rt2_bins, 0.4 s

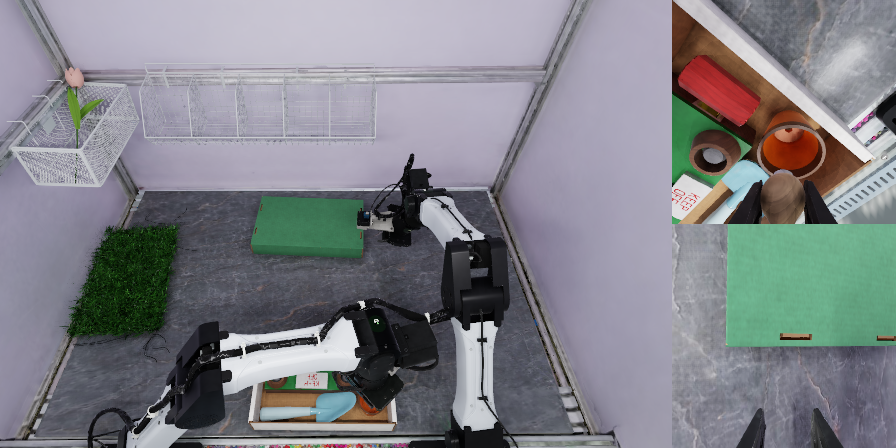R 515 -185 62, 31 43 -85, 95 -5 32, 29. L 107 -125 91, 1 -5 -100, -76 -64 2, 26. Camera -128 -54 864, 65 -1 -76, -1 -100 0

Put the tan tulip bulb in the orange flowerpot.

0 128 128 127 128 128 128 175 128 128 126 130 129 128 202
